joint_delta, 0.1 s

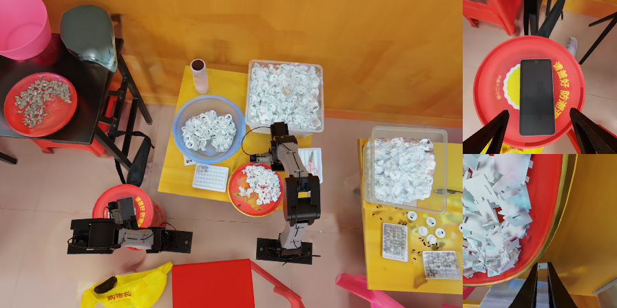R joints 9 111 72 -52 6 -85, 337 -192 15, 1 -11 -99, 100 7 0, 16. L joints 96 106 20 1 31 78, 67 427 -87, 50 13 -85, 28 -96 2, 91. Camera -16 -22 1238, 30 2 -96, 9 -100 1

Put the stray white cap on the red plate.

R506460564429503510485 L500500500500500500501
